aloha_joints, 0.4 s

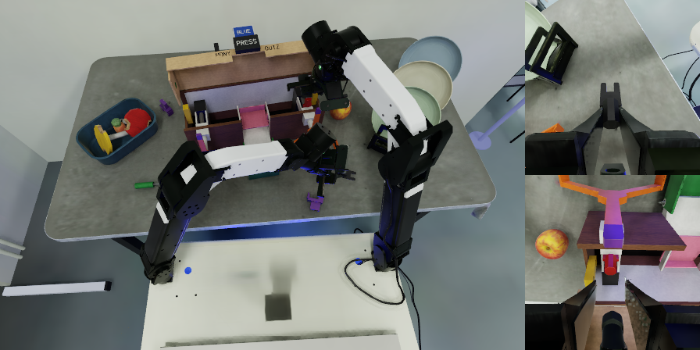R joints 26 112 120 -75 7 -164, 423 -132 216, 39 5 -92, -13 99 0, 29. L joints -61 120 90 -16 15 46, 236 -203 90, 9 -71 -70, -90 23 -36, 17. Camera -150 31 819, 47 -1 -88, -5 -100 -1
[-1.058, 2.098, 1.564, -0.274, 0.258, 0.797, 0.20, 0.448, 1.948, 2.100, -1.311, 0.128, -2.865, 0.33]

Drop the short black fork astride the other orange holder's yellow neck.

[-0.992, 1.940, 1.499, -0.481, 0.214, 1.052, 0.00, 0.448, 1.948, 2.100, -1.311, 0.128, -2.865, 0.34]
